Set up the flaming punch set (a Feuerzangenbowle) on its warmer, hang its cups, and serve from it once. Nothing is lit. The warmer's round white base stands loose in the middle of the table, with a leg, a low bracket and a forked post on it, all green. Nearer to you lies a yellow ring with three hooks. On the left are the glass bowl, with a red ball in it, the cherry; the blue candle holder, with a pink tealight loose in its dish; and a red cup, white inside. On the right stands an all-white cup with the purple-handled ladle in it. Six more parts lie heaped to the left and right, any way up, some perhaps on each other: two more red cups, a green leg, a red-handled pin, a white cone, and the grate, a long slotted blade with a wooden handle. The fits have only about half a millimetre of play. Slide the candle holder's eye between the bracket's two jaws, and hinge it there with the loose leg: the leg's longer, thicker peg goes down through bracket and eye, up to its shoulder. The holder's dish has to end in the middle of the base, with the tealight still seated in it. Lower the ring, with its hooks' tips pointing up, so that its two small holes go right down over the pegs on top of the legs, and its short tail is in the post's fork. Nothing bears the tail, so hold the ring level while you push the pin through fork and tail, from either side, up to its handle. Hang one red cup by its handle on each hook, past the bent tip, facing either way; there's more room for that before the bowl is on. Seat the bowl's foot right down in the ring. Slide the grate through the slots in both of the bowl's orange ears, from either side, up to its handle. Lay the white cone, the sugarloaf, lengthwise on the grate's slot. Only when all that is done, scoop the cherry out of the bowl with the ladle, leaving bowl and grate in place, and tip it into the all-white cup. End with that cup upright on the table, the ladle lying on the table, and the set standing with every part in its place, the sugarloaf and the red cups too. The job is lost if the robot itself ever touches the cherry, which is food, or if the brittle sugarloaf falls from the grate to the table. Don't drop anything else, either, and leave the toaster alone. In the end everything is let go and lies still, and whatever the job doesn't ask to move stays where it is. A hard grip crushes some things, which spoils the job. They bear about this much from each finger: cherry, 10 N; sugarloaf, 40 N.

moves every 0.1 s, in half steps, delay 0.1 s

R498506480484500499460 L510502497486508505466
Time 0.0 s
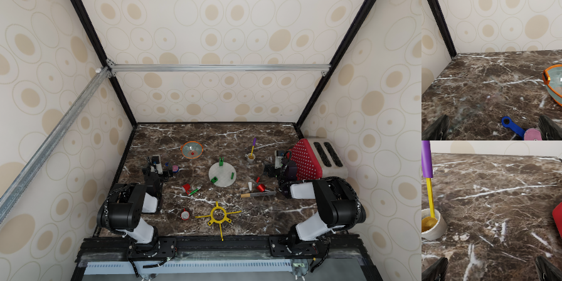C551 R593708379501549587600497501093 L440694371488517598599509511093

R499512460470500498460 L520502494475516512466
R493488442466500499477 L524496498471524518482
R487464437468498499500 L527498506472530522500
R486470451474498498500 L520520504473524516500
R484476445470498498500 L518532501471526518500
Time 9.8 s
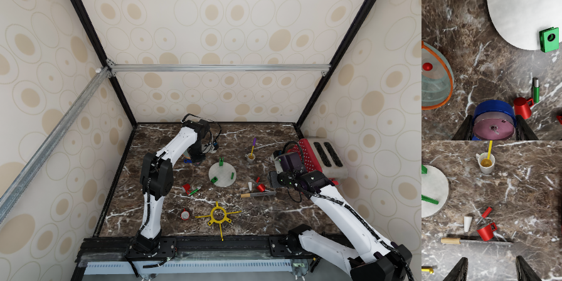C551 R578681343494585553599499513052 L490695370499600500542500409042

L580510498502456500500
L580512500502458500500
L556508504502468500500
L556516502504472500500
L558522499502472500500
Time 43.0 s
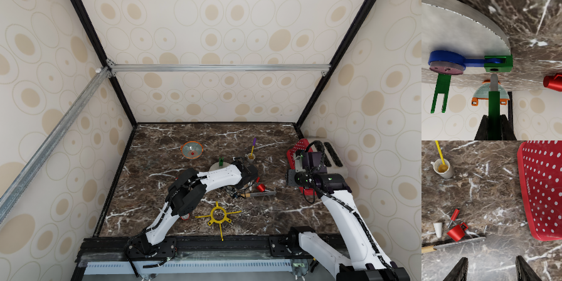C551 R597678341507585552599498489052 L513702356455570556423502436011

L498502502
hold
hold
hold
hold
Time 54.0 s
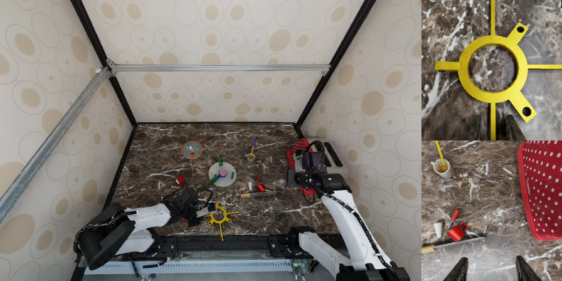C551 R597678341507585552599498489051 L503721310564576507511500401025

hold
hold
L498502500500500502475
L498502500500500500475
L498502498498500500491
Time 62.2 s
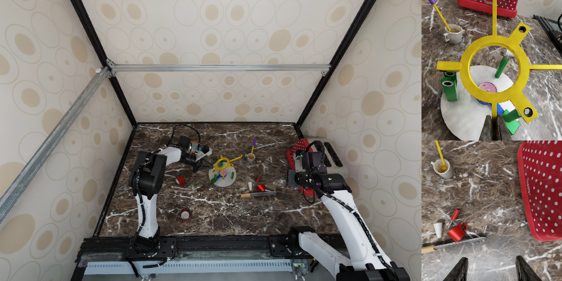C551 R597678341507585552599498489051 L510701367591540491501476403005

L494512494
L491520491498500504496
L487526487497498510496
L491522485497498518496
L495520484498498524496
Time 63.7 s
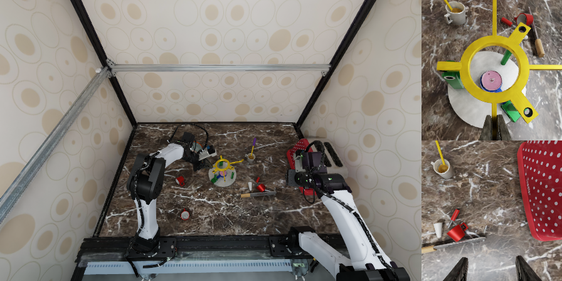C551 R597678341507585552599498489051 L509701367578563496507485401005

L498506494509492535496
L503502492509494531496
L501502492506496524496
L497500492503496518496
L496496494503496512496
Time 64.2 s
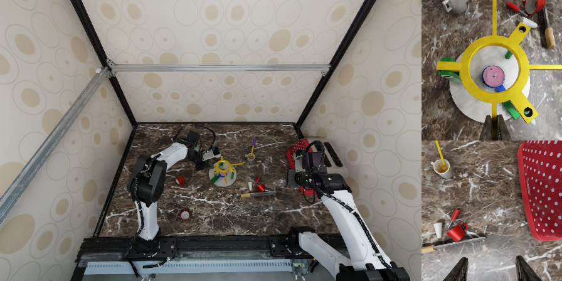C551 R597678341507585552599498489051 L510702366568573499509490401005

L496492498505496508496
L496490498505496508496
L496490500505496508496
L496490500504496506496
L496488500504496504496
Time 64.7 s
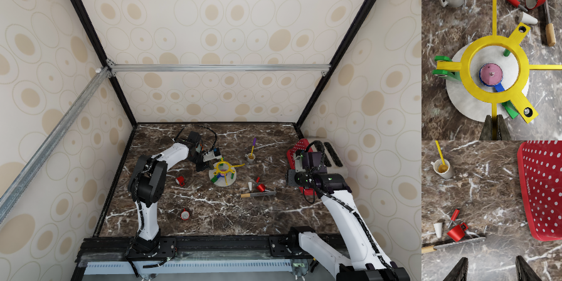C551 R597678341507585552599498489051 L510703365565576499510490401005

L496490500
L498496498
hold
L500508498
L500508498
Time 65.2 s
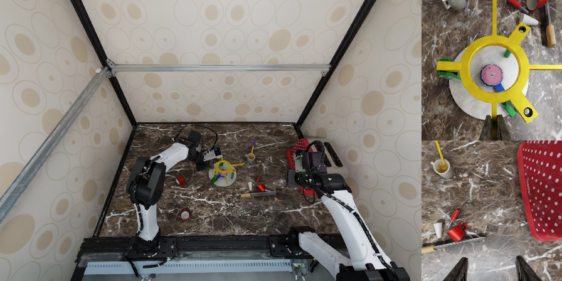C551 R597678341507585552599498489051 L510700365565576501511492401005

L500506498
L500506498
L500506498
L500506498
L500504498
L500504498
hold
L498504500
L494504502498502500496
L494502504
L495502508
L497500510
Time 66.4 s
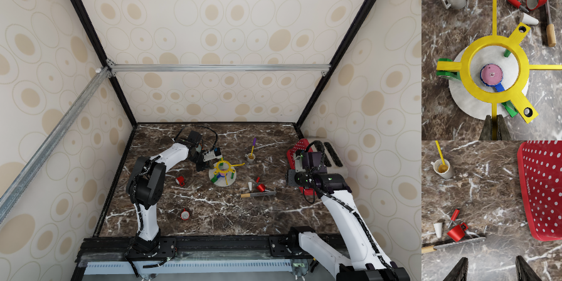C551 R597678341507585552599498489051 L510701365565576502511493401005

L497502510
L497500510
L497500510
L497500510
L497502510
L497502508
L496502506
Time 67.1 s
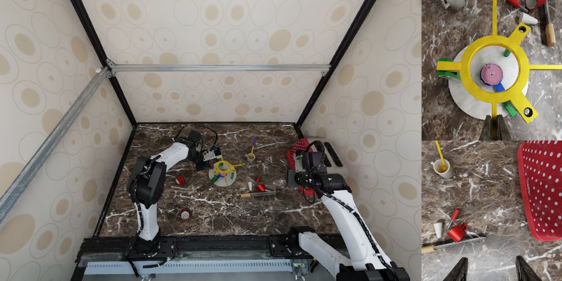C551 R597678341507585552599498489051 L510701366565576500510492401005

L498498506
L498498506
L498498504
hold
hold
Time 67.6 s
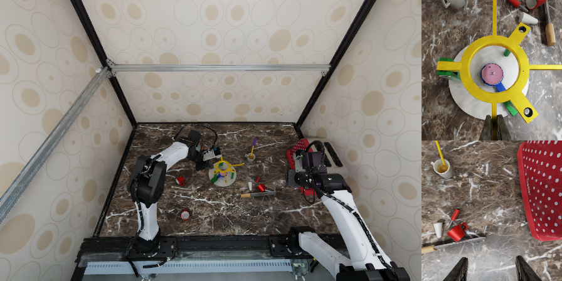C551 R597678341507585552599498489051 L509701366565576500510491401005

hold
L500502502
L502504504
L502506504
L502508502500500502496
L503510508
L505510510502498500496
L507510508
L508510501504498498496
L508512499508498499496
L508514495512498501496
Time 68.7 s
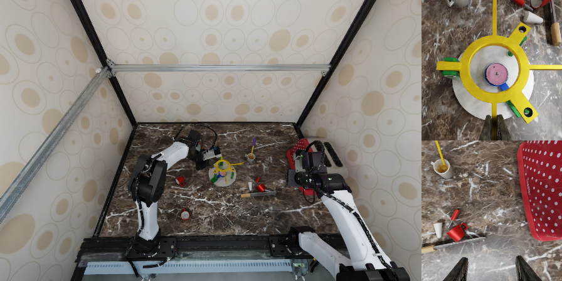C551 R597678341507585552599498489051 L509702368565576501511492401005

L505516488512500503496
L503518484512502505496
L501520484509502507496
L499520486507502508496
L501520484503502508496
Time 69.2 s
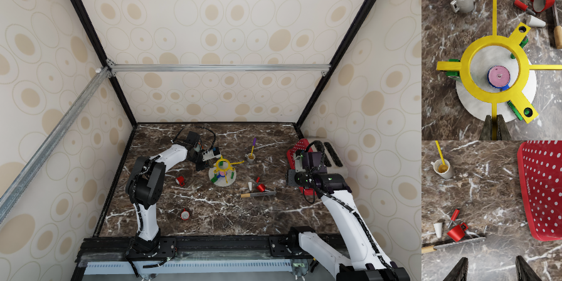C551 R597678341507585552599498489051 L510702368567574506513496401005

L501520484503502508496
L501520484503502508496
L501520484503502508496
L499520486501502508496
L499520488499502508496
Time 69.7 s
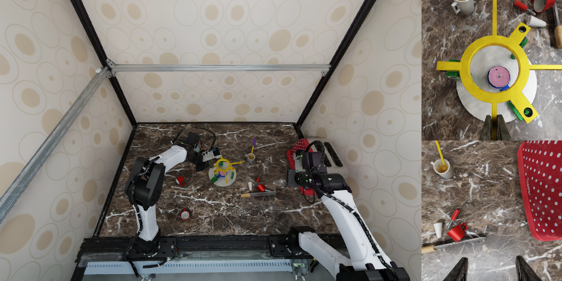C551 R597678341507585552599498489051 L510701368567574507513498401005

L499520488497502508496
L499522488496502506496
L499522488496502506496
L499522488496502506496
L499522488496502506496
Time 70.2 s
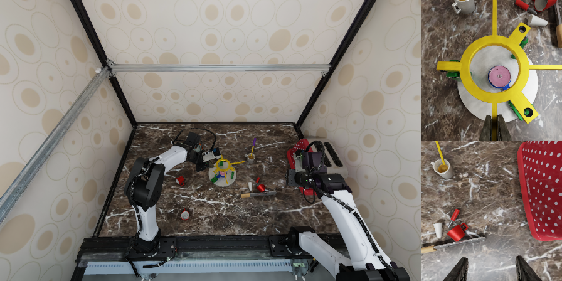C551 R597678341507585552599498489051 L510701368566574509513500401005

L499522488494502506496
L497518490496502504496
L497514492
L498510494496500502496
L496508498
L496504500498500502496
L496500500
L494502494494500502496
L493502489490502503496
L491502483486502503496
L493502483486504503496
L495500490484504503496
L498498496482504503496
L498498498484502501496
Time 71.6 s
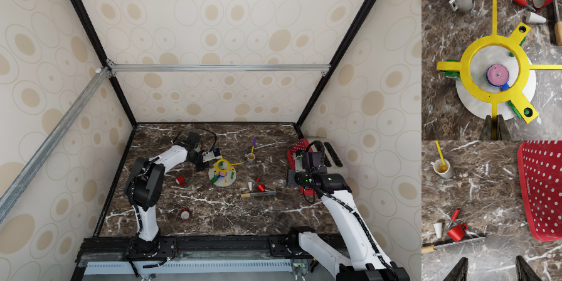C551 R597678341507585552599498489051 L509701367565576507512498401005

L498498498488502499496
L498498496492502499496
L498498496492502499496
L498498496492502497496
L498498496492502497496
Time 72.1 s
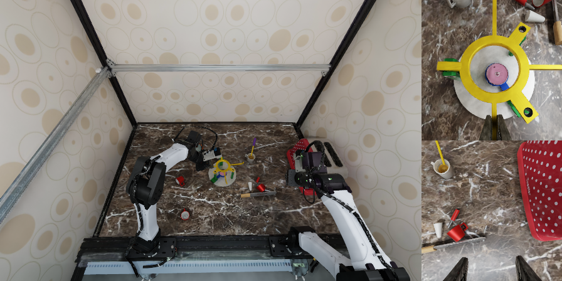C551 R597678341507585552599498489051 L509701367564577504512496401005

L500498496494502496496
L502498494494502496496
L502496494
L502496496
L502494504
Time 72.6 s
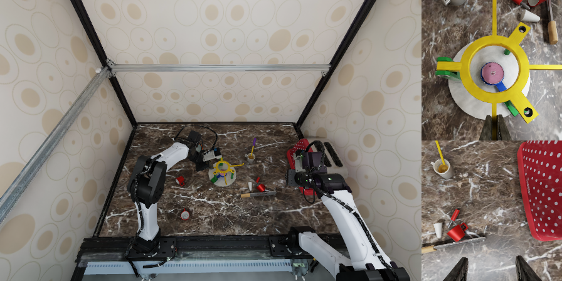C551 R597678341507585552599498489051 L509702366564577500510492401005

L502494504
L502494504
L502494504
L504492504
L504494504
L504496504
L504498506
L507500508
L507502508
L506504506504498498496
L506506504504496498496
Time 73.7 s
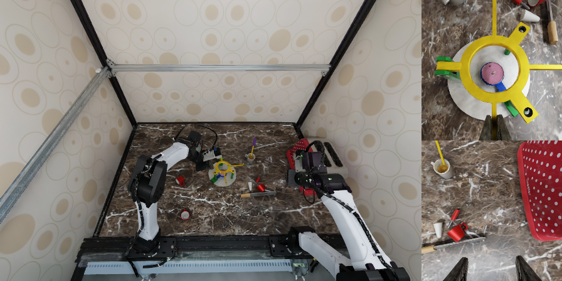C551 R597678341507585552599498489051 L509702366564577500510491401005

L506508502504496498496
L504508504510496499496
L504508506514496501496
L500506502516496501496
L498500500516496503496
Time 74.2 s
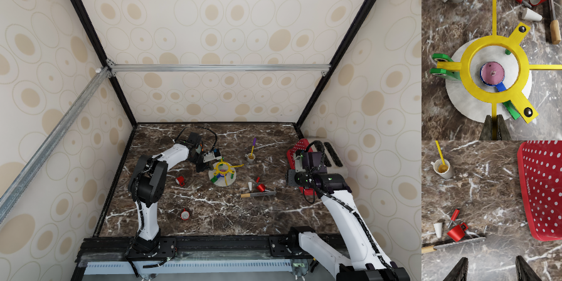C551 R597678341507585552599498489051 L510704366565576501511491401005

L498500500514498505496
L498502500512498505496
L498502500510498505496
L498502500508496505496
L498502500508496505496
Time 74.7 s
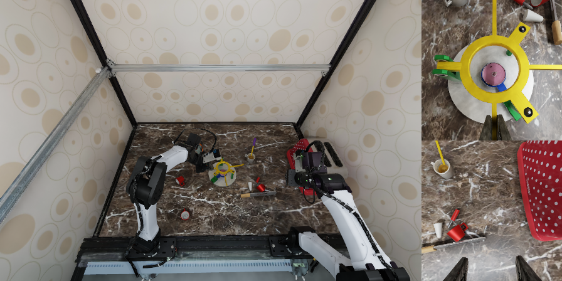C551 R597678341507585552599498489051 L510704366566575503511495401005

L498502500508498505496
L498502500506498506496
L498504500
L498504500
L498504500
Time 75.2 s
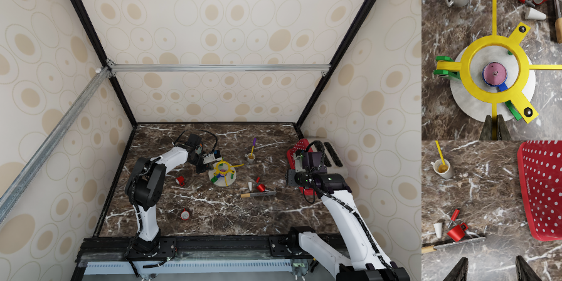C551 R597678341507585552599498489051 L510704366564576507512499401005

L498504500
L498504500
R487516509491508507483 L498504500
R474532520479516514483
R462546527467522517491
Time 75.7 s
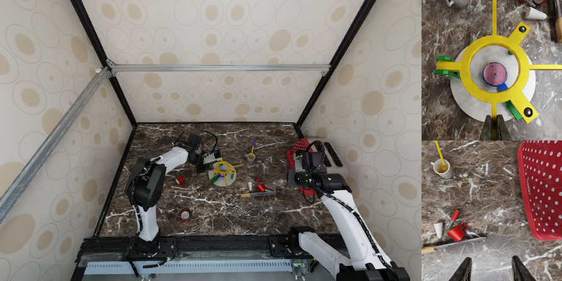C551 R597679341507586551599499488039 L510704366564576507512499401005

R458552529459522517500
R462546525459524517500
R463536519461524517500
R463532517461524517500
R463534513457524517500
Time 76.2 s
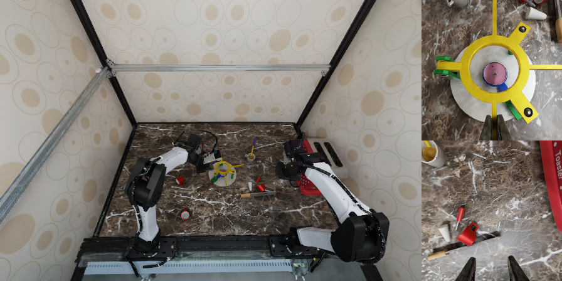C551 R590689349503596527597503476035 L510704366564576507512499401005

R465536509453524516500
R464536507453524516500
R464536505451524516500
R466536501449524516500
R464538503451524516500
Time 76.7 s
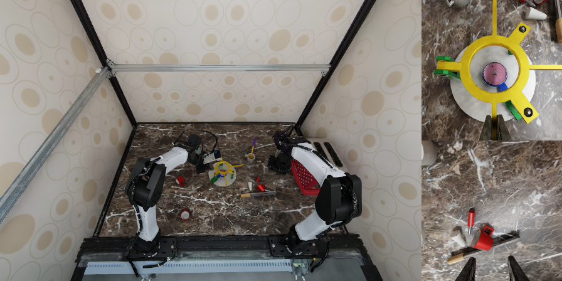C551 R584697356496600502593505463035 L510704366564576507512499401005

R466540505451522514500
R475526494463516511500
R479524492467514509500
R483518487470512506500
R484520495470512506500
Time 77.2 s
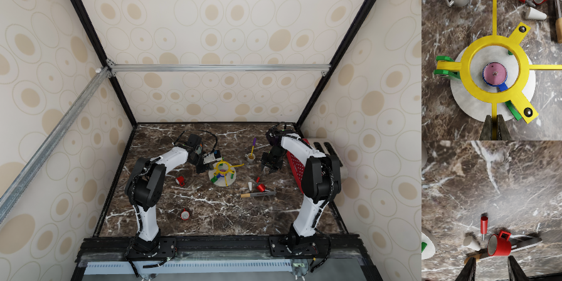C551 R578704361488598484589504454035 L510704366564576507512499401005

R487520491474510504500
R489520483476508502500
R492516481480506502500
R493516483480506502500
R493516483482506501500
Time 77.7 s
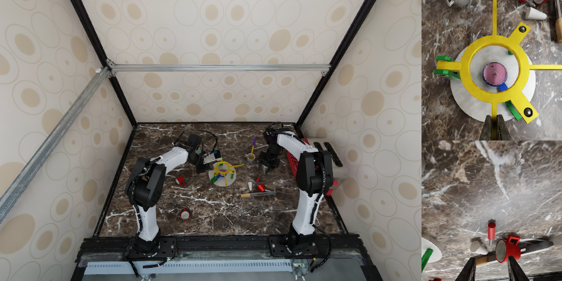C551 R576707363485596478587503450035 L510704366564576507512499401005

R491518483482504499500
R493518485482504499500
R493514485484504499500
R495508482486502499500
R494504480486502499500
